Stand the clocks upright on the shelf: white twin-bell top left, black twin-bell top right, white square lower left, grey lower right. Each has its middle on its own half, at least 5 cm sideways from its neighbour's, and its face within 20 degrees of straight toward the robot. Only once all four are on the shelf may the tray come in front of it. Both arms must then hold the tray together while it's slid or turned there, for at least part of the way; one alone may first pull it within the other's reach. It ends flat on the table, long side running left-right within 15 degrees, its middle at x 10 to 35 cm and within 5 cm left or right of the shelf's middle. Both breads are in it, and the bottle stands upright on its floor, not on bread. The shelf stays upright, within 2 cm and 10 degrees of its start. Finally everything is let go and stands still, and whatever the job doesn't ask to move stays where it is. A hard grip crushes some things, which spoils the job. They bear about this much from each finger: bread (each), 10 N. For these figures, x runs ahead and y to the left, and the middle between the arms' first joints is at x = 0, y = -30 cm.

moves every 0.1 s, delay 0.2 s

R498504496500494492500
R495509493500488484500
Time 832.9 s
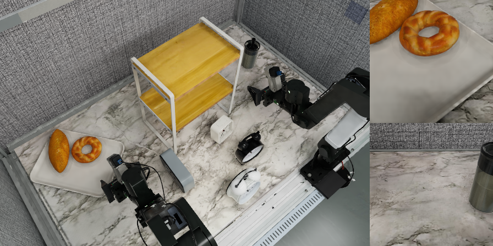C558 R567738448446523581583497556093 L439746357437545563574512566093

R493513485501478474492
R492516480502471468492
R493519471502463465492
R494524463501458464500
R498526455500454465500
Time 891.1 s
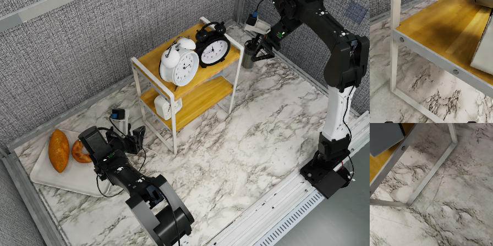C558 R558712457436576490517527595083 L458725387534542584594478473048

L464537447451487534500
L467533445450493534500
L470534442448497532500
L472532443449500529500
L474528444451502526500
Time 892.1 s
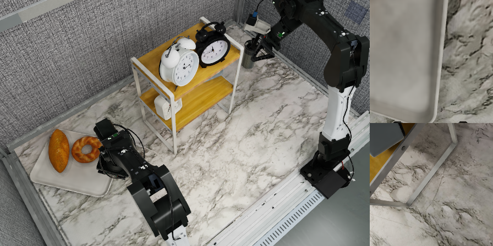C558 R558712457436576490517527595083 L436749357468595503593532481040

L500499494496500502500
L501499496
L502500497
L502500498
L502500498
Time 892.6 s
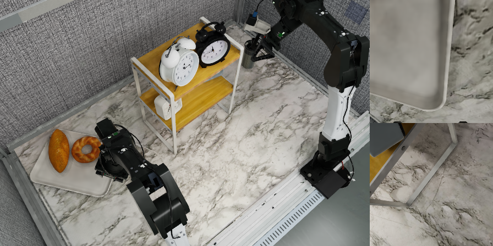C558 R558712457436576490517527595083 L434749354464593496591535478040

hold
hold
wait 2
R490500498500497510500
R481501497499493519500
R469500493500487533500
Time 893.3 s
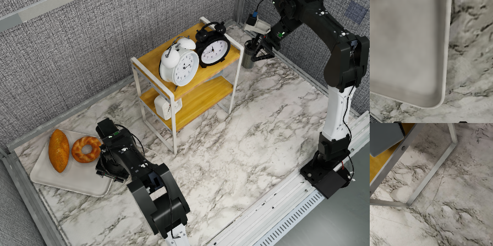C558 R558712457436576489517528595083 L435749354464593495591534477040

R462494492503482544500
R456491490507478550500
R452487489512476552500
R448489485513476547500
R445491478514476540500
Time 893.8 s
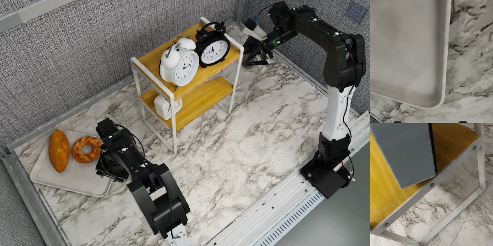C558 R548714453415547477491531595083 L435749354464593495591534477040

R450491477511480528500
R458494480507485518500
R471497487503491510500
R479500491500495506500
R489503496499497503500
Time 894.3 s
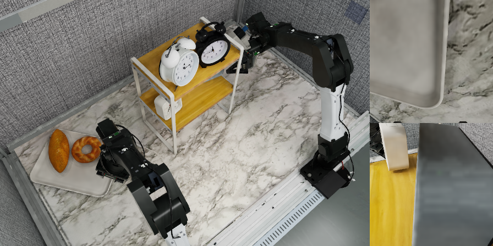C558 R528713445411518458459509591083 L435749354464593495591534477040

R495504499
R497502500
R498501500
R498501500
R498501500
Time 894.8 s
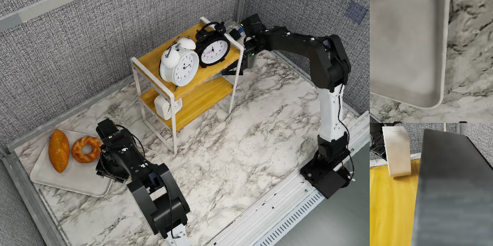C558 R525713444412515456456507590083 L435749354464593495591534477040

R498501500
hold
hold
R499498500
hold
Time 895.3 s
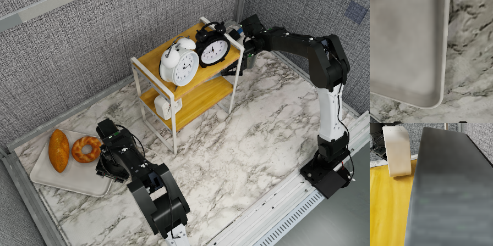C558 R524713444412514455456508589083 L435749354464593495591534477040

hold
hold
hold
R501501499499500500483
R501501498500500500483
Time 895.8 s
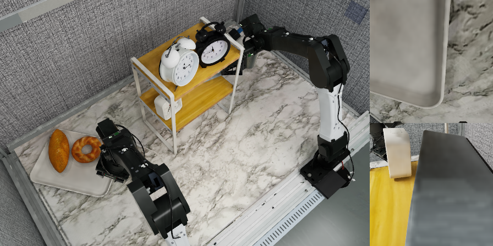C558 R524713444412514455455507589083 L435749354464593495591534477040

R501501498500500500481
R501501498499500500490
R501501498499500500495
R502502497
R502502497
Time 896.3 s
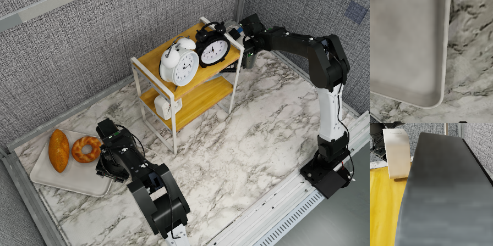C558 R524713444412514455455507589057 L435749354464593495591534477040

R502502497
R501500498500500499494
R501498498500500500494
R501498499
R501497499
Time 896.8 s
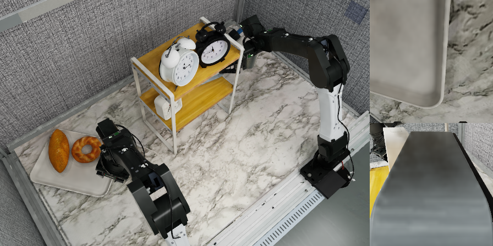C558 R524714444412513455455509589053 L435749354464593495591534477040

R500497499
R500497499
R500497500
R500497500
R500496500
R500496500
R500497500
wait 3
